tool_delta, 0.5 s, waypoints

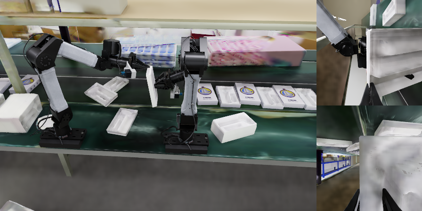R -15 561 945, -91 40 5, -6 -1 -100, 34. L -53 470 949, 99 16 -5, -16 99 -2, 2. Camera 710, 0 59 81, 100 0 0

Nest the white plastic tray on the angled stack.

R500501500500500500496 L500500500500500501524
